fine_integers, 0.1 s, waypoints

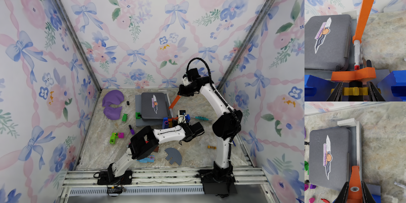R 486 -122 225, 41 33 -85, 7 -94 -33, 20. L 322 -87 127, 85 15 -51, 8 -98 -16, 39. Camera -116 85 900, 62 -1 -78, -1 -100 0
48599,-12213,22473,-27263,-1,-6041,1999,32229,-8738,12673,-25811,75,-14522,3945

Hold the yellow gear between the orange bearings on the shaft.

48535,-11834,22831,-27173,-246,-6186,612,32381,-8668,12453,-26063,-59,-14358,2604
